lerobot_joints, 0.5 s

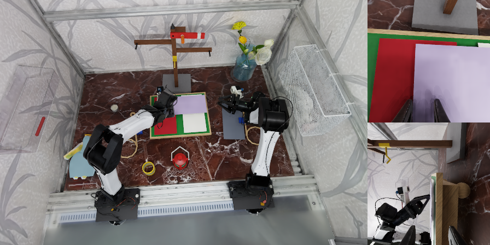R joints -11 131 55 71 -81 84, 434 -219 90, 33 94 -1, 0 -1 -100, 40. L joints -37 105 72 -22 -17 -34, 400 67 99, 61 -10 -79, 0 -99 12, 27. Camera -135 4 987, 45 -2 -89, -7 -100 -1
{"right_j1.pos": -10.7, "right_j2.pos": 131.5, "right_j3.pos": 55.1, "right_j4.pos": 70.7, "right_j5.pos": -81.5, "right_j6.pos": 84.5, "right_grip.pos": 42, "left_j1.pos": -36.6, "left_j2.pos": 105.3, "left_j3.pos": 72.0, "left_j4.pos": -21.9, "left_j5.pos": -16.8, "left_j6.pos": -33.8, "left_grip.pos": 28}

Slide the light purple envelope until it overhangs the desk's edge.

{"right_j1.pos": -10.7, "right_j2.pos": 131.5, "right_j3.pos": 55.1, "right_j4.pos": 70.7, "right_j5.pos": -81.5, "right_j6.pos": 84.5, "right_grip.pos": 42, "left_j1.pos": -40.5, "left_j2.pos": 111.3, "left_j3.pos": 79.1, "left_j4.pos": -26.2, "left_j5.pos": -18.4, "left_j6.pos": -37.4, "left_grip.pos": 27}
